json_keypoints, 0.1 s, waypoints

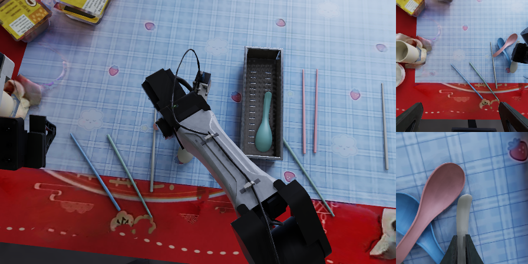R 399 39 30, 32 -8 -94, -19 -98 2, 11. L 270 279 306, 47 1 -88, 0 -100 -2, 92. Camera 153 -3 754, 30 4 -95, 11 -99 -1
{"right": {"points": [360.0, 48.8, 143.1, 401.6, 54.2, 29.6, 395.6, 23.6, 30.3]}, "left": {"points": [213.0, 276.9, 411.8, 269.8, 222.5, 305.2, 269.7, 334.6, 307.0]}}

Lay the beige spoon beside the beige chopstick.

{"right": {"points": [358.0, 48.4, 216.1, 404.8, 54.3, 105.3, 401.2, 34.6, 104.6]}, "left": {"points": [213.1, 276.9, 411.9, 269.9, 222.5, 305.3, 269.9, 334.7, 307.1]}}
